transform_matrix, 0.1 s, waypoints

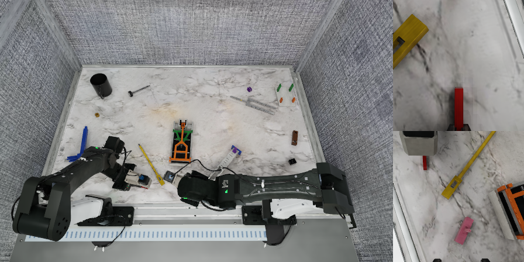R 86 19 127, 40 53 -75, 90 -38 21, 30. L 115 195 15, -15 -50 -86, -96 29 0, 5. Camera -144 -15 923, 48 -2 -87, -1 -100 2
right matrix: 0.169 0.902 0.397 0.086 0.759 -0.376 0.532 0.019 0.629 0.212 -0.748 0.127; gripper: 0.030
left matrix: -0.244 -0.958 -0.149 0.115 -0.820 0.286 -0.495 0.195 0.517 0.001 -0.856 0.015; gripper: 0.005

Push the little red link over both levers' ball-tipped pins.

right matrix: 0.309 0.867 0.390 0.095 0.660 -0.491 0.569 0.016 0.685 0.081 -0.724 0.134; gripper: 0.029
left matrix: -0.249 -0.960 -0.130 0.122 -0.828 0.280 -0.486 0.186 0.503 -0.014 -0.864 0.041; gripper: 0.000
